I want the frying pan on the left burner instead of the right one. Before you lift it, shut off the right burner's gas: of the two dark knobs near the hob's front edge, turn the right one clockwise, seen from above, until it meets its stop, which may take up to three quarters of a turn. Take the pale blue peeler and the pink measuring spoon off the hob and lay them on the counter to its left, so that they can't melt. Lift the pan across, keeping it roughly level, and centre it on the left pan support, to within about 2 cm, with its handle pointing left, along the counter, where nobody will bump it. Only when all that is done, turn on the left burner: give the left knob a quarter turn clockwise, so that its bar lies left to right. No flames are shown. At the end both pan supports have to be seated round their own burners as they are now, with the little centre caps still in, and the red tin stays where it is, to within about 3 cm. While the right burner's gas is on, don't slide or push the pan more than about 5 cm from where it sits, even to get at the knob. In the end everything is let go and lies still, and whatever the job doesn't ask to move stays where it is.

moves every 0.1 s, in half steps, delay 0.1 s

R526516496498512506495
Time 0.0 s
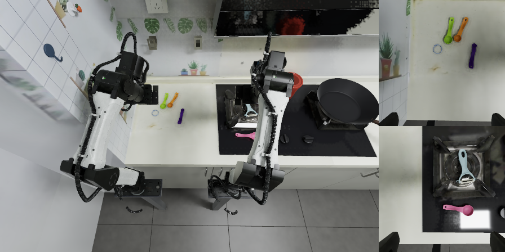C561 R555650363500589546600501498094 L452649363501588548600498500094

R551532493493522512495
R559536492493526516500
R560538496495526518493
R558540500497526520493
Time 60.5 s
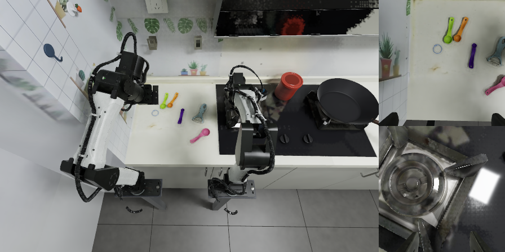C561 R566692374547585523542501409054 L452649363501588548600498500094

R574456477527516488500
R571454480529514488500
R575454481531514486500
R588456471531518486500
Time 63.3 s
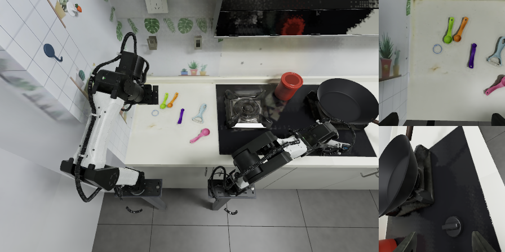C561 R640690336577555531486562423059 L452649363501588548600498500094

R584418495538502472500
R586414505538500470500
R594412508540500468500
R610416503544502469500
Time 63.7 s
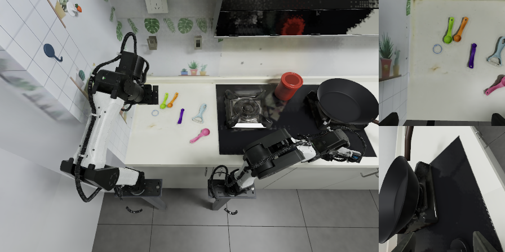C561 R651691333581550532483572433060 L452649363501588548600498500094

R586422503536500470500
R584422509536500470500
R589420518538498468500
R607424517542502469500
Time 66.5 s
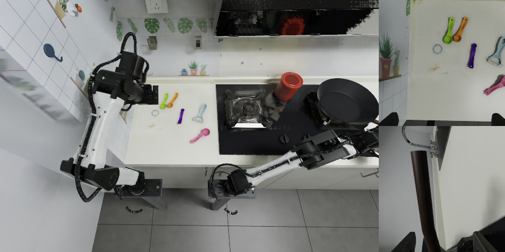C561 R711695345591519537488597478060 L452649363501588548600498500094

R507460514503496488500
R507458514503496488500
R507458514503496488500
R507458512501496488500
R509458511501496488500
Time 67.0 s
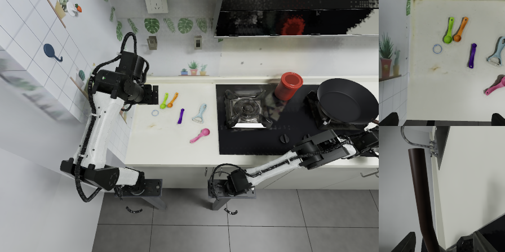C561 R711696346591520537488597478060 L452649363501588548600498500094

R509458511501496488500
R509456511501496486500
R509458511503496486500
R509458511503496486500
R507458510503496486500
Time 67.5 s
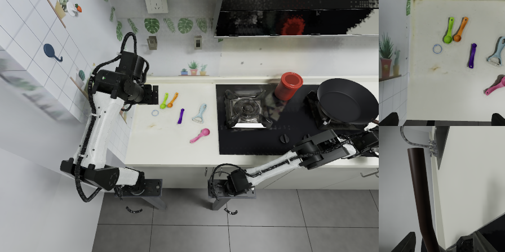C561 R711696346591520537488597477060 L452649363501588548600498500094

R509454511503496486500
R509452511503496486500
R509452511503496486500
R509452511503496486500
R509454511503496486500
R509454511503496486500
R505458510501496488500
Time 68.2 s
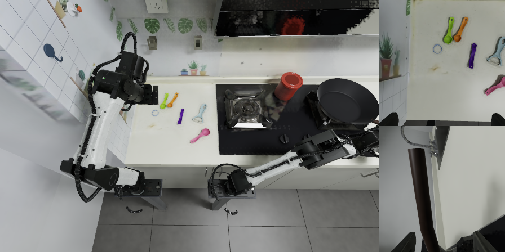C561 R712695346591520537488597478060 L452649363501588548600498500094

R503466510501496488500
R503466510501496490500
R503466508501496490500
R503466508501496490500
R503466510501496490500
R513458517501494488500
R522450525501492486500
R528448530501492486500
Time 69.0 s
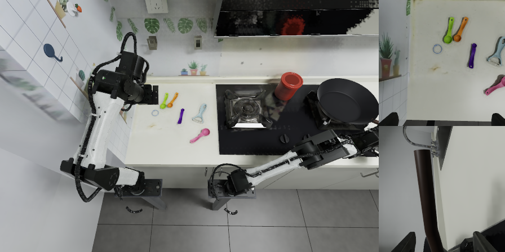C561 R713694346591518537490597478060 L452649363501588548600498500094

R528456534499490488500
R526472532498490492493
R524484530498492494493
R522492525496492496490
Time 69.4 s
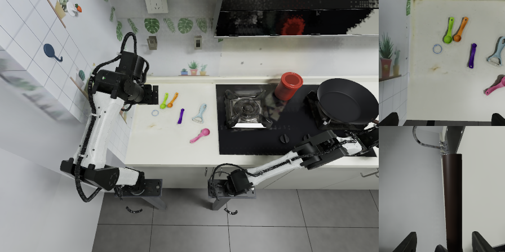C561 R718688349592513538495598479056 L452649363501588548600498500094

R522494525496492498494
R515490521496494498482
R505486516496494496482
R497486514496494496482
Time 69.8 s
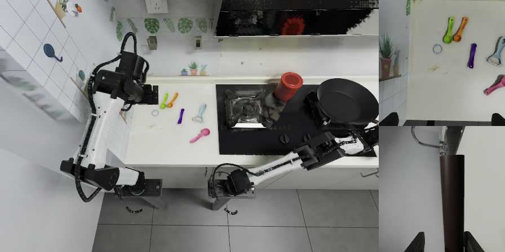C561 R722690351591514539494598479037 L452649363501588548600498500094

R497480514498494494482
R499474514498492492482
R499466514499492488486
R499466514501492488491
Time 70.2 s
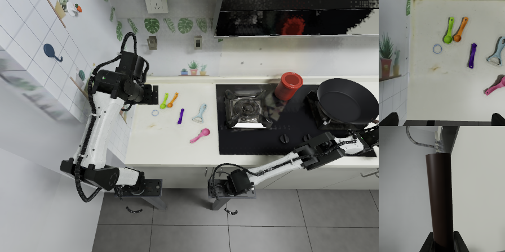C561 R722692351591516538492597478019 L452649363501588548600498500094

R499466514501492490491
R480472501503504490491
R463476488503516490490
R443478478502528492490
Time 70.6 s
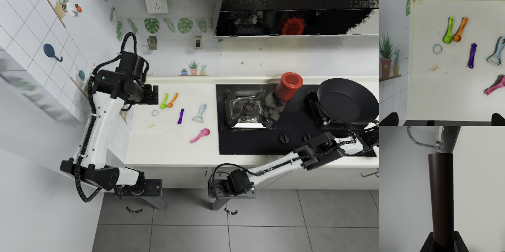C561 R721692350592515536493597477019 L452649363501588548600498500094

R433472478502534496490
R431472476500536496490
R431472476500538496490
R431472476502538496490
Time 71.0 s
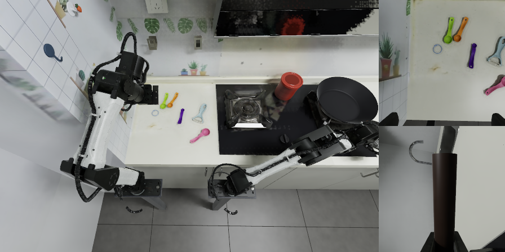C561 R711693346597514519490597479018 L452649363501588548600498500094

R429472478502538496490
R425474479502540496490
R425474479500540496490
R423474483500542496490
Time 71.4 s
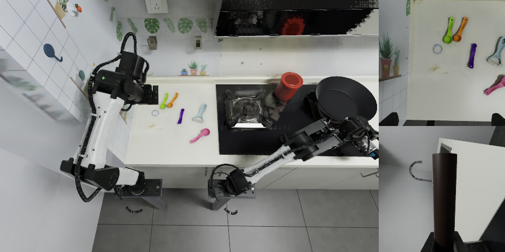C561 R702693343599514502487597481018 L452649363501588548600498500094

R421474485500542496490
R419476489502542496490
R418478491502542498490
R418480495502540498490
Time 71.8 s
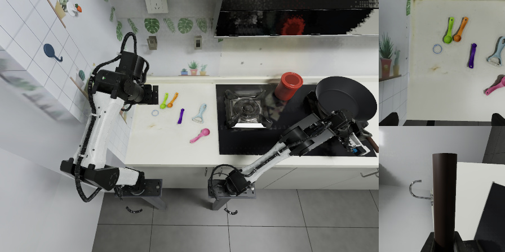C561 R690692342597512478484597483018 L452649363501588548600498500094

R424480497502538498490
R438480498502530498490
R446480503502524500490
R452482505504518500490
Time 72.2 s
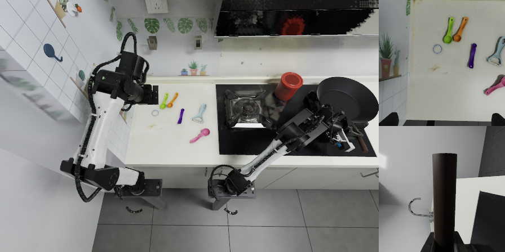C561 R681692341591511460482597486018 L452649363501588548600498500094

R453482509502516500490
R459480511502512500490
R463480514502510502490
R471480514
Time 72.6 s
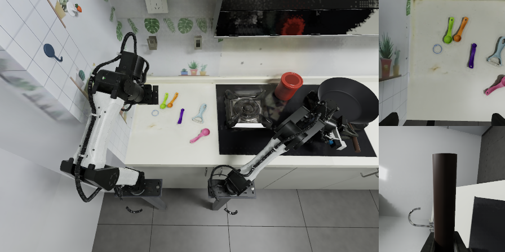C561 R676692341587510451482598488018 L452649363501588548600498500094

R475478514500502502490
R477476517500502502490
R477474519
R477472519500502502490
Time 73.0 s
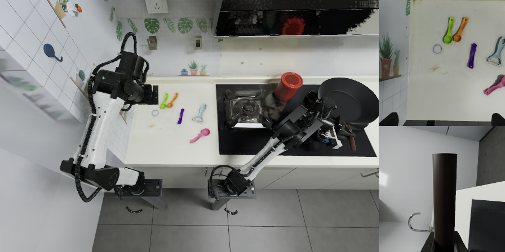C561 R673692341584510446482598490018 L452649363501588548600498500094

R483472519500500502539
R487472517500498502539
R491472513500496502526
R496466502
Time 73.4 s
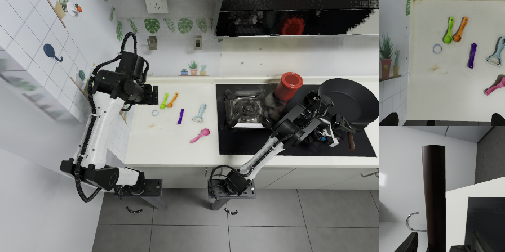C561 R671693343583511446480597489055 L452649363501588548600498500094

R498466496
R500464496
R500464496
R500464498
R500464496
R500464496
R500464496
R500464496
R500464498
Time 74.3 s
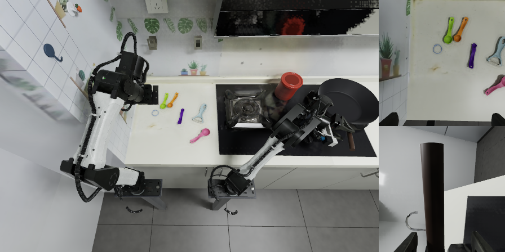C561 R670694344584511446480597489056 L452649363501588548600498500094

R500464498
R500466498
R500472498
R500474498
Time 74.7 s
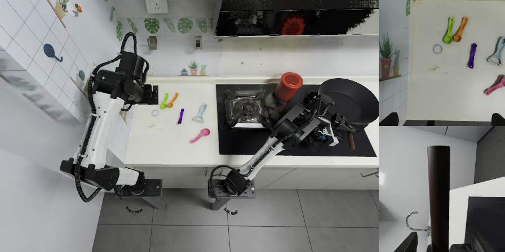C561 R670692344584511446479597489056 L452649363501588548600498500094

R500474498
R500474498
R500474498
R500474498
R502478498
R502488498
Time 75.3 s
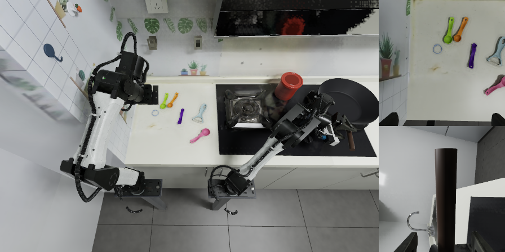C561 R670690344584511446480597489056 L452649363501588548600498500094

hold
R502504500
R502504500
R502504500
hold
R502504500
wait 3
R487502511489492511500
R471502522481486521500
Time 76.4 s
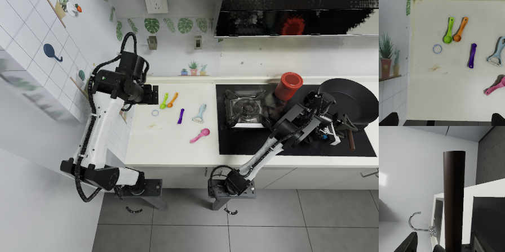C561 R670689344584511446481598490056 L452649363501588548600498500094

R460500530472478530500
R452500535466472536500
R458504531461470540500
R466512524459468540500
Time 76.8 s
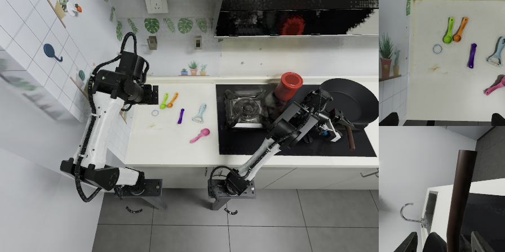C561 R665687347587515452472593478056 L452649363501588548600498500094

R477514515457468541500
R485512511457466541500
R489502511457464539500
R492494507457464539500
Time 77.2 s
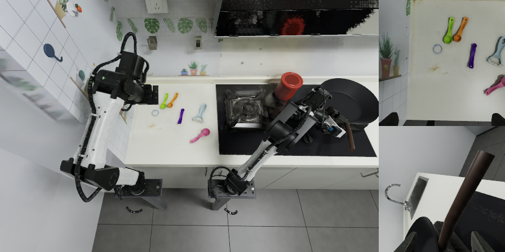C561 R663685349590523462461582458056 L452649363501588548600498500094

R492490503457464539500
R494488502458462537500
R498486498460462536500
R502482498462462534500
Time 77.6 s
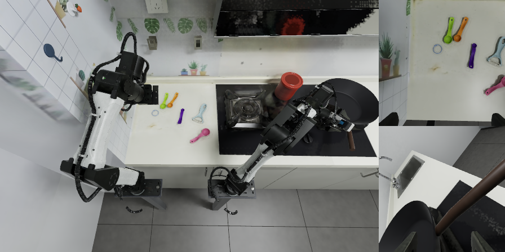C561 R661682351591532472458565437056 L452649363501588548600498500094

R504482500464460532500
R506482504464460530500
R508484504466458528500
R512484505466456528500
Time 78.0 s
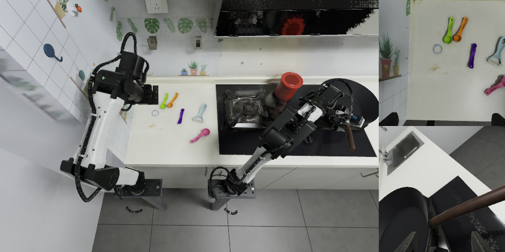C561 R661680350589542482462546420056 L452649363501588548600498500094

R516484505468454526500
R518482505468454524500
R518484507471452522500
R517484509471450522500
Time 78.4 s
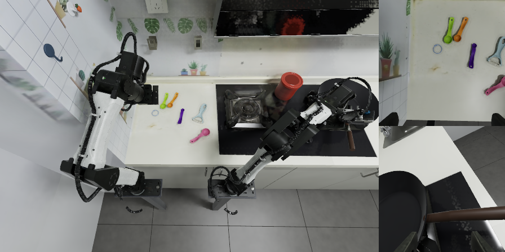C561 R663678350585552492474528408056 L452649363501588548600498500094

R519488509473450522500
R521494511473448520500
R521508511473446520500
R519526513473444522500
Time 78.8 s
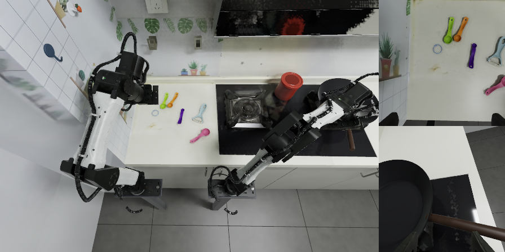C561 R666671350581559504494515401056 L452649363501588548600498500094

R523542513472444524500
R525550516474442524500
R525552518477442523500
R523550517479440521500
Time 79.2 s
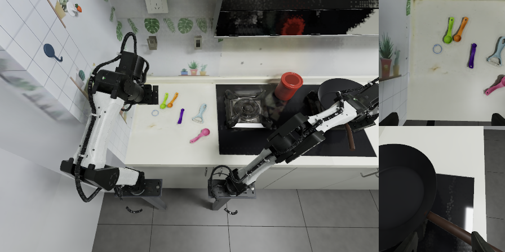C561 R670671349573567515517504401056 L452649363501588548600498500094

R521546517481438517500
R521546517485438515500
R517548517487438513500
R515548517489436513500
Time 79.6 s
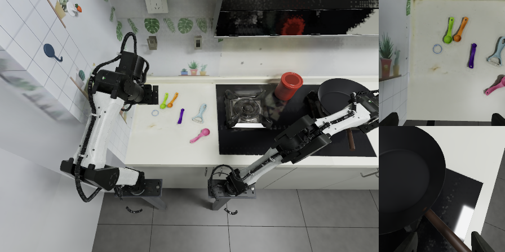C561 R673672350564572525539497408056 L452649363501588548600498500094

R509550519491436511500
R505550518493434510500
R499554518498434508500
R497556518500434506500
